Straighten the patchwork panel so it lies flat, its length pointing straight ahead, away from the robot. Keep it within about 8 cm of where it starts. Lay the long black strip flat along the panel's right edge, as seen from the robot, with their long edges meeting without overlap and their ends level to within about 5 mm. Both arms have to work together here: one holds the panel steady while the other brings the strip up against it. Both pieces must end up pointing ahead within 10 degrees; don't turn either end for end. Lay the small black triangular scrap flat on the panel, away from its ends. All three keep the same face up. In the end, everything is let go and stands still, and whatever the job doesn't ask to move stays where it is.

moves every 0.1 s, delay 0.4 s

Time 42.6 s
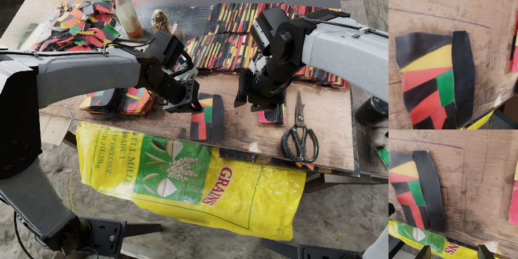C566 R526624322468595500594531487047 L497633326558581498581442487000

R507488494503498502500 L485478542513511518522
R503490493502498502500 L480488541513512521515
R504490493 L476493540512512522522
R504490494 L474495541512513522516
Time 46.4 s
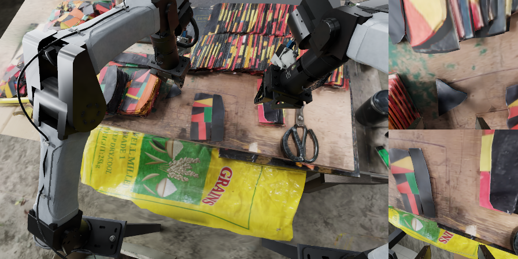C566 R536617320463593502592537489047 L476634349499600499591501459052

L498516494
L498516494
L498515494
L498515494
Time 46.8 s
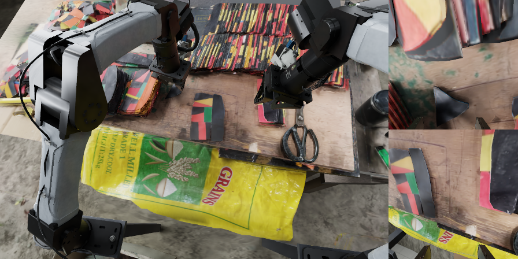C566 R536617320463593502592537489047 L476638350499600499591501460052

L498516495
L498514494
L498511494
L498509494
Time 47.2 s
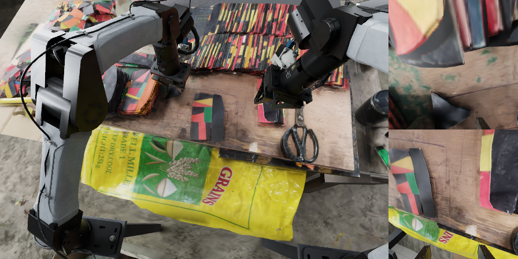C566 R536617320463593502592537489047 L476640350499600499591501460052

L498508495
L498508495
L499508495
L499506495
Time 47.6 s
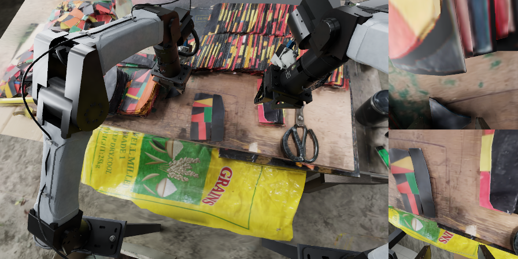C566 R536617320463593502592537489047 L476642349499600499591501460052

L500503497
L499503497
L499503497
L499503497500500500479
L499503497500500500479
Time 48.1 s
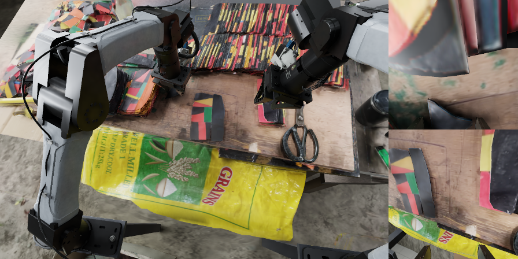C566 R536617320463593502592537489047 L475643349498600498592501460052

L499503497499500500489
L499501496499500501493
L498502496499500501493
L498502496499500501493
L499502496
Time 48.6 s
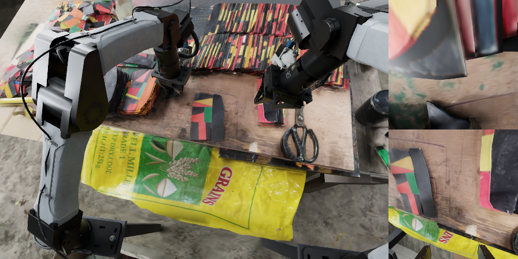C566 R536617320463593502592537489047 L476643349499600499592500460038

L499502496
L499502496
L499502496
L498501496
L498502496
L499502496
L499502496
L500490499501500499490
L501478501504500498490
L502471503506500497490
L503464505507500496490
L504459507509500495504
L505456509510500495500
L504459508509500495490
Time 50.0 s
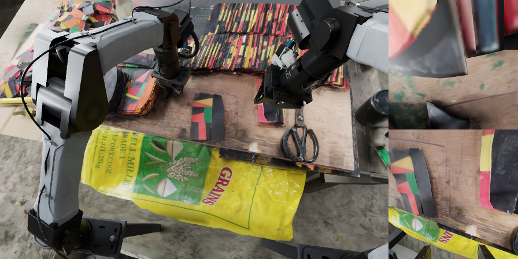C566 R536617320463593502592537489047 L476643349499600498592500460038

L504464507508501496490
L513471494505496497490
L522474483503492498504
L529475473501488499490
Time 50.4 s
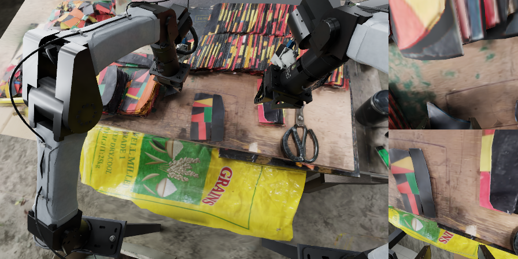C566 R536617320463593502592537489047 L476638349501600502592500460038

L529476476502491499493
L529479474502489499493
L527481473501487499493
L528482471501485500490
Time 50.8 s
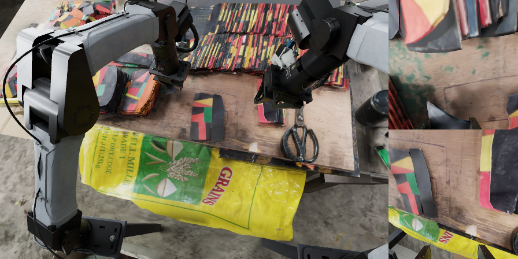C566 R536617320463593502592537489047 L479637346501600502594500467038

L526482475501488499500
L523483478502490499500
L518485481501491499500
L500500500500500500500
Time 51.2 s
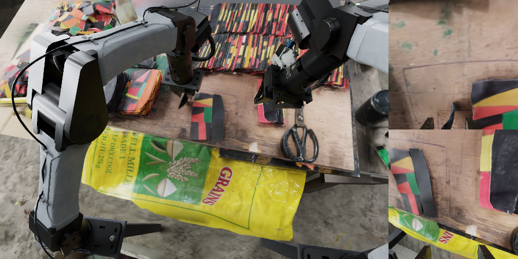C566 R536617320463593502592537489047 L486638339499600499597501476031

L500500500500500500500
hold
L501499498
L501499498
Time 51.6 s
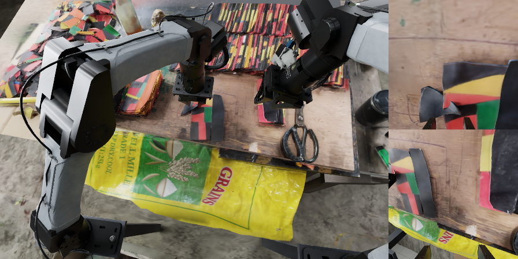C566 R536617320463593502592537489047 L492638332497600497599502485029

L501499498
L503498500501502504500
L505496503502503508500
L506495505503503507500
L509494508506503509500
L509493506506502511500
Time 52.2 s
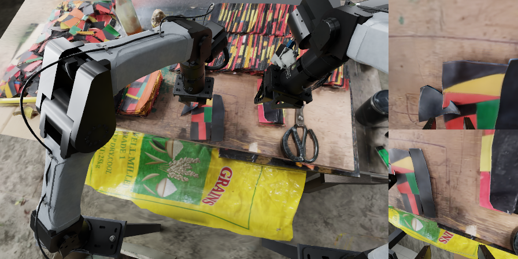C566 R536617320463593502592537489047 L492638332497600497599503485029

L509496506506502508500
L506499505506501505500
L504498504504501502500
L504497504504501501500
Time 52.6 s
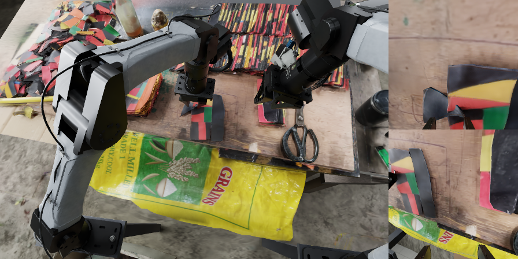C566 R536617320463593502592537489047 L491639333486599496598514484029

L505497503503501500500
L504497502
L505497502
L505497502
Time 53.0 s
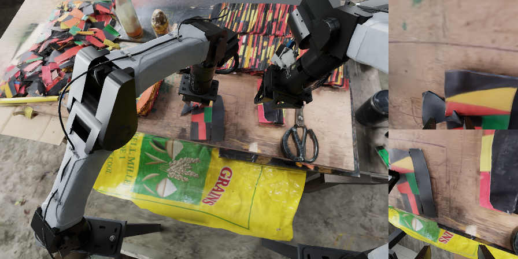C566 R536617320463593502592537489047 L491640333481598498597518484029

L505497502
L505497502
L505497501
L505497501
L504497501
L503497502
L501498502
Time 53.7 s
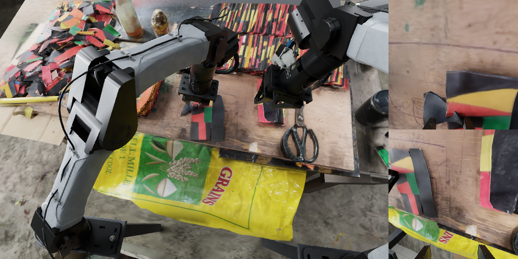C566 R536617320463593502592537489047 L491640334481598499597519484029

L501499501
hold
hold
L498500501
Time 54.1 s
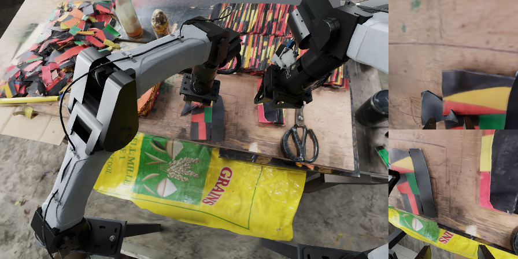C566 R536617320463593502592537489047 L492640334481598500597519483029

L495500502
L493499502
L491499501
L489497500
L488495500
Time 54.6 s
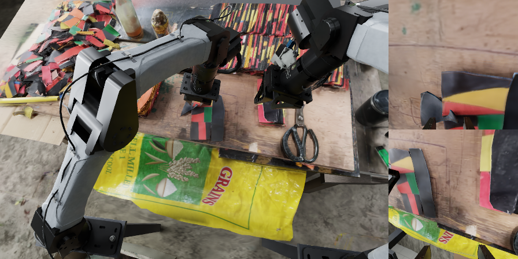C566 R536617320463593502592537489047 L493640334482598501597518483029

L485491501
L484488502
L481485503
L481482503
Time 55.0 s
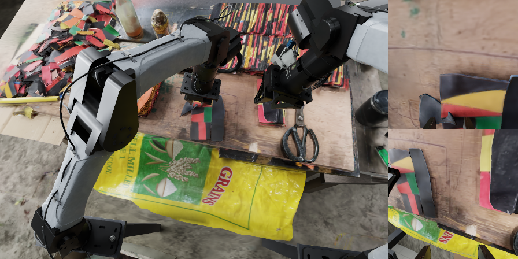C566 R536617320463593502592537489047 L493640334482598501597518483029

L480480502
L479476502
L477475502
L476475503
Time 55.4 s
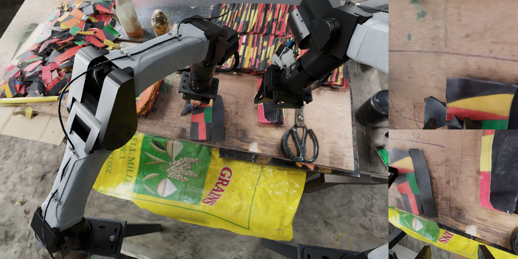C566 R536617320463593502592537489047 L491640335482598501597518483029

L474477503
L473479504
L478482502
L480484502
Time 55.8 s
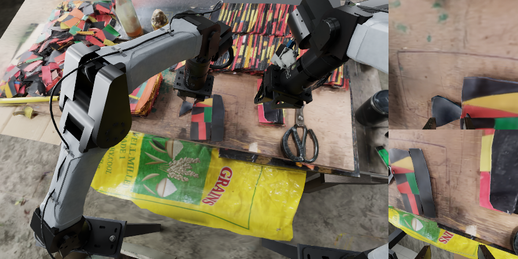C566 R536617320463593502592537489047 L488638337481598501597518484029

L481485500
L481485500
L484484502
L485484503
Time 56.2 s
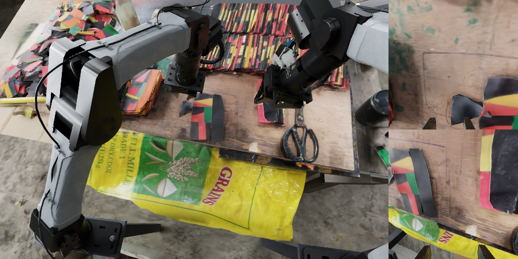C566 R536617320463593502592537489047 L482636338481598500597519484029

L485485502
L484485502
L483485503
L485485502
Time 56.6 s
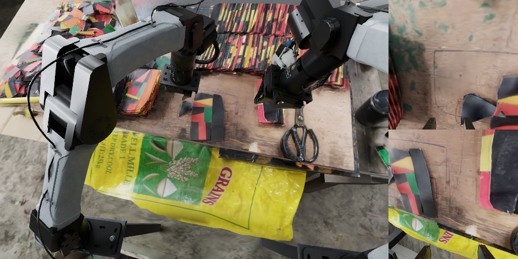C566 R536617320463593502592537489047 L479636338480598499597519483029

L488486501
L491486500
L492486499
L492486499
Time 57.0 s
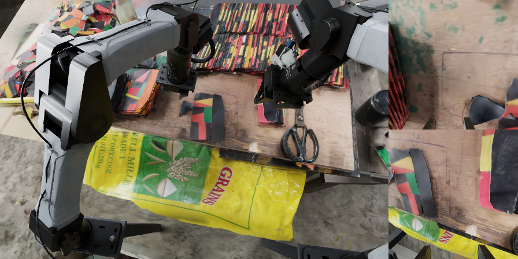C566 R536617320463593502592537489047 L477635339480598499597519483028

L492486499
L493487501
L495492501
L497498499
